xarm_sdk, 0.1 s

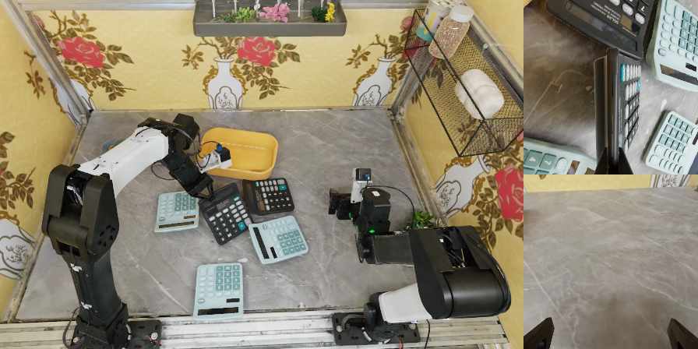R 345 -295 67, 89 2 -46, 0 -100 -5, 93. L 320 96 110, -18 -45 -88, -77 -49 41, 7. Camera -108 -15 829, 57 -4 -82, -4 -100 2
right.set_servo_cartesian([345.4, -294.7, 66.6, -174.3, -62.3, -4.9])
right.set_gripper_position(850)
left.set_servo_cartesian([319.6, 96.0, 109.6, 155.1, -15.1, -50.8])
left.set_gripper_position(65)

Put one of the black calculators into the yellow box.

left.set_servo_cartesian([351.0, 107.1, 167.1, 152.9, -18.6, -38.2])
left.set_gripper_position(0)
